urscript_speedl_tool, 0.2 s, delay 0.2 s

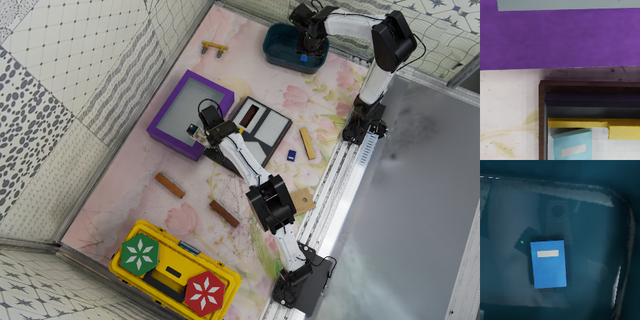R 256 1116 786, 6 97 25, 98 0 -21, 39. L -78 1112 390, -17 98 12, 50 -2 86, 10. Camera 1189, 0 95 31, 100 0 0

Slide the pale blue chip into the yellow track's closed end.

speedl(in_tool([0.000, 0.000, 0.000, 0.00, 0.00, 0.00]), a=5) # right
rq_move(139) # right
speedl(in_tool([0.005, 0.003, 0.001, 0.01, 0.01, 0.00]), a=5) # left
rq_move(255) # left
